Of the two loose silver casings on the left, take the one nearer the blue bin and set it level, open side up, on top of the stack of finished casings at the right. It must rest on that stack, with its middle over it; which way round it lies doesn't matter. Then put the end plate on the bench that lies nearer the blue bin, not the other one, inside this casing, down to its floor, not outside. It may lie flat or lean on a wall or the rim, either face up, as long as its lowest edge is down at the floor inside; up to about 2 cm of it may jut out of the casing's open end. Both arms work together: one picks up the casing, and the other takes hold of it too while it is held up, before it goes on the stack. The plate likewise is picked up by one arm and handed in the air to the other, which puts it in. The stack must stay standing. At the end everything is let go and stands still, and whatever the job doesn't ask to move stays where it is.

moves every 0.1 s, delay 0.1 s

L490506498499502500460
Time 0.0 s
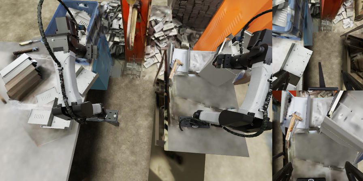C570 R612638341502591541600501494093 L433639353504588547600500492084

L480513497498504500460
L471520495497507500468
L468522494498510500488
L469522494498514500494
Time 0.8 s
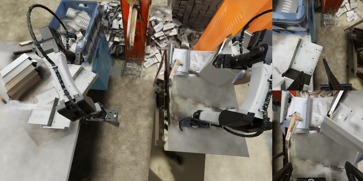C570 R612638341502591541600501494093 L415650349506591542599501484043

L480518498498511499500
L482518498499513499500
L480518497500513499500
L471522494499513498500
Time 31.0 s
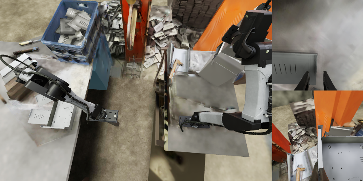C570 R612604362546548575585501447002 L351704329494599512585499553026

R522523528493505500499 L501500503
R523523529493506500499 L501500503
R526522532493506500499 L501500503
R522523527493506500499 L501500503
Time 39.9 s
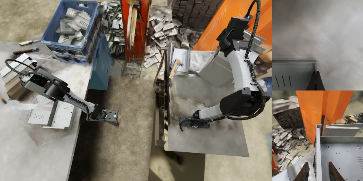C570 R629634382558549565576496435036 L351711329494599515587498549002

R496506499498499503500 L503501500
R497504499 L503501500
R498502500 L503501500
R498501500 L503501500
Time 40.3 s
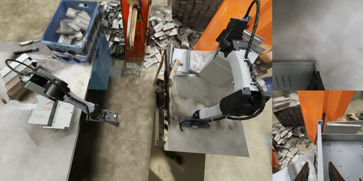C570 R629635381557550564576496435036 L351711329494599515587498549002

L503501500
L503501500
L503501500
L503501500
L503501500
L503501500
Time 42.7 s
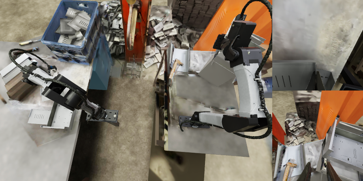C570 R607621364535554577594484468029 L381688325500598519599497516002

R480512491493486494500 L529481505505513504498
R478513490492485494500 L531481506505513504498
R474513488492482494500 L539481507504515504498
R480509490493486495500 L530481507504512504498
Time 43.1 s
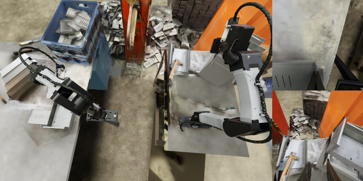C570 R600623361526557578596478484029 L393686327503598521600497500002

R480510489493486495500 L530481506505512504498
R478511489493485494500 L533483506505512503498
R474512487492482494500 L540483506505514503498
R481511489494486495500 L531483506505511503498
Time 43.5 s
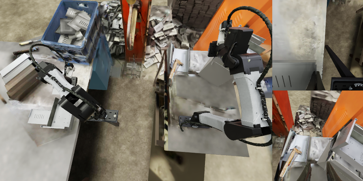C570 R595624358519559578597475496029 L403684328505597522599498488002

R481511489494486495500 L530483504505510503498
R479513489493485494500 L533485503504511502498
R474513487492482493500 L540485503504512502498
R480512489493486494500 L531485503504509502498
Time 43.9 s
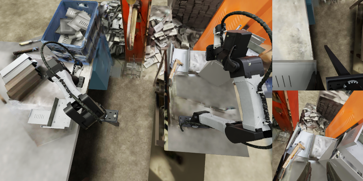C570 R589625354510562578595471510029 L414682329508597523596499474002

R480512489493486495500 L530485501504508502498
R478512489493485495500 L532486500504508501498
R474511487493483494500 L540486499504511501498
R479509489495486495500 L529486499504507502498
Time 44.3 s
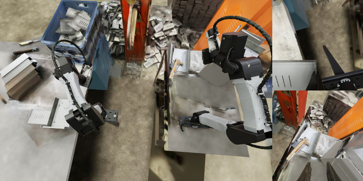C570 R582627351502567575591468526029 L428680329512597523591498459002

R479507489495486495500 L528487498504506502498
R476507490495485495500 L530488497504507502498
R471508489494483494500 L537487496504510502498
R478505492496486495500 L526487498504506502498
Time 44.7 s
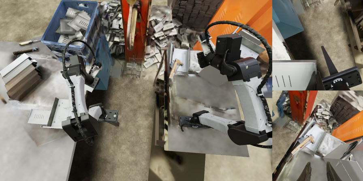C570 R575629347495570571585466540029 L441679328516596521584498446002

R477504494496486495500 L524488498505504502498
R475506495495485495500 L527488497505505502498
R468507494494483495500 L536487496506509502498
R476506495495486496500 L525487499506505502498
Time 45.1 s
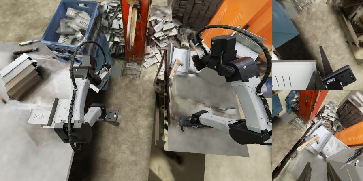C570 R569630345489573568579465551029 L450678326518596519577497437002

R475506495495486496500 L523488499506503502498
R472506495495485495500 L526487498506504501498
R465507494495483495500 L536486496507508501498
R473507496496486496500 L526486501507504500498
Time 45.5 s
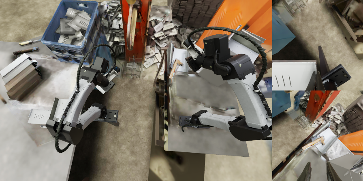C570 R559632343481577562568465564029 L462679321519597514567497426002

R474508496495487496500 L527485504508503499498
R471507496495486496500 L531483505509503498498
R463507496494483495500 L541481501509508497498
R472508497495486496500 L533480506509504496498
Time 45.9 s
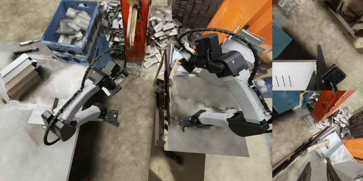C570 R550633342476580555559466574029 L472679317519598510557497418002

R472508496495486496500 L533480506510503495498
R470508495495485496500 L537480504510504495498
R462507495495482496500 L545480499509509495498
R471508496495485496500 L537479503509505494498
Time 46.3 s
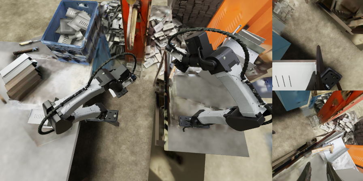C570 R541635342472583549547468582029 L482679313519598508548498412002

R472510495495485495500 L537480503509504493498
R470509494494484495500 L539480500509506493498
R462509494494482495500 L547480495508509493498
R471509495495486496500 L539480499507506493498
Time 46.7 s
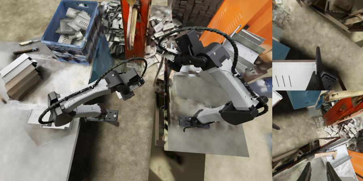C570 R533635341469585543537469588029 L490679309519598507540498408002

R472512493494485496500 L540480499507505492498
R470511492494484495500 L542480497507507492498
R463509493493481495500 L549480493507509492498
R471511493494485496500 L541480496506507492498
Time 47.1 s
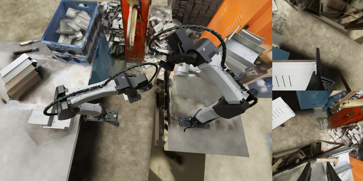C570 R524636341466587535524472593029 L500679305520598504529498404002

R472519491492483494500 L540480497506506491498
R470523488490481493500 L541480495506507491498
R470520489491482494500 L538480496506506491498
R474532487489481493500 L535481497505506491498
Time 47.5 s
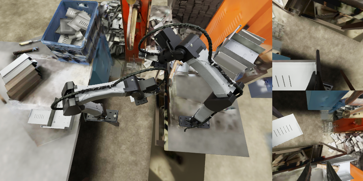C570 R513641340466591524508478597029 L510680301521598503519498402002

R482538485488482492500 L528481501505503492498
R484536486488482493500 L525480502505503492498
R485534487489484494500 L522480503505502492498
R488529488491486495500 L518481503505501492498
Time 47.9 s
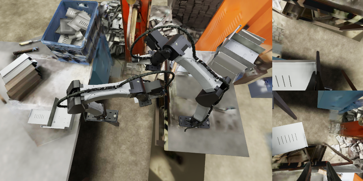C570 R509651339469595511494486599029 L513679300521598502517498402002

R491524488492488496500 L515481504505501492498
R493522488493489496500 L515481505505501492498
R494521489493491496500 L515481506505500492498
R495520490493492496500 L515481506505500492498
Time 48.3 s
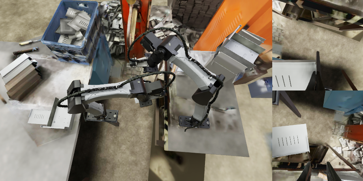C570 R507654338470595507488489599029 L513679300521598502517498401002

R495520490493493496500 L515481506505500492498
R496520490493493496500 L515481506505500492498
R496519490493493497500 L514481506505500492498
R496518490493493497500 L513483505504500493498
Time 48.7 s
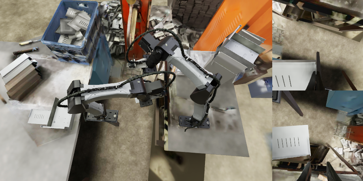C570 R506657337472596503484492598029 L515677301525597504517499401002

R497516490494494497500 L508489504503500495498
R498515490494495497500 L504492503503500497498
R499513491495495497500 L503493503502500498498
R499513491495496497500 L503493503502500498498
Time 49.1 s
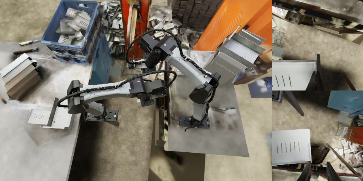C570 R506658337472596502483493598029 L516676301526597504517500401002

R499513491495496497500 L503493503502500497498
R499513491495496497500 L503493502502500498498
R499513491495496497500 L503494502502500498498
R499513491495496497500 L503494502502500498498
R499513491495496497500 L503494502502500498498
R499513491495496497500 L503494502502500498498
R499512492495497497500 L503494502502500498498
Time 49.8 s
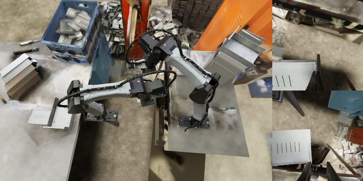C570 R506659336472596500480494598029 L516676301526596505517500401002

R501510494496498497500 L503494502502500498498
R501506496497499498500 L502495502
R502502497 L501497502
R501501498 L501498501
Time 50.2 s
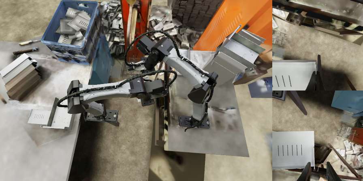C570 R506660335474597498479497598029 L516675301527596506517501401002

R501501499 L501498501
L501498501
L501498501
L501498501
L501498501
L500498500
hold
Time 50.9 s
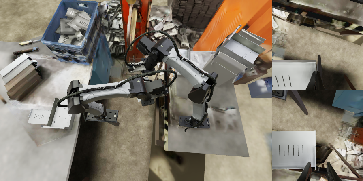C570 R506661335475597496479498598029 L516675302527596506517501401002

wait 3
R499504499500500503500
R498510497499500505500
R498515496499500507500
R497508497501500509500
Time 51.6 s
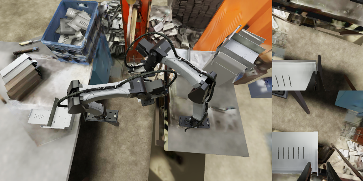C570 R506668333477597491478504598029 L516675302527596506517501401002

R495495501504501511500
R493491503505501510500
R495492504505501508500
R497494503504501506500
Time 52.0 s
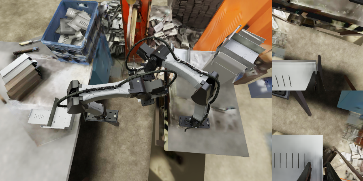C570 R505671332471595491478502597029 L516675302528596506517502401002

R498496502503501505500
R499498502503501504500
R500499502503501503500
R501501502503501502500
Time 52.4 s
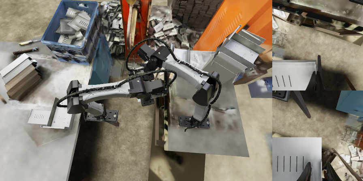C570 R504671332469595492477501597029 L516675301527596506517501401002

R501504503502502502500
R502504503502502501472
R502503504502502501472 L502500501
R503502504503502500490 L502500501
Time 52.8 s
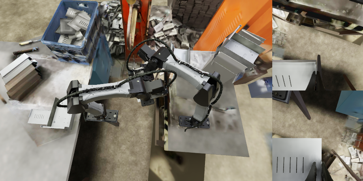C570 R504672333466594492477500597002 L516675301527596505517500401002

R505502502 L501500503
R505502502 L501500503
R505502502 L501500503
R505502502 L501500503
R505502502 L501500503
R505502502 L501500503
